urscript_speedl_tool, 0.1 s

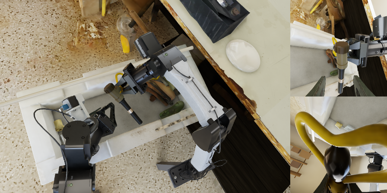R 28 687 239, -68 66 -31, 67 39 -63, 27. L -10 624 152, 33 46 83, 65 -75 16, 48. Camera 1095, 17 94 30, 98 -18 0

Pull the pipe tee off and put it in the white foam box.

speedl(in_tool([-0.004, 0.004, -0.005, 0.02, -0.01, 0.07]), a=5) # right
rq_move(255) # right
speedl(in_tool([-0.002, -0.010, 0.020, 0.07, 0.03, -0.05]), a=5) # left
rq_move(123) # left
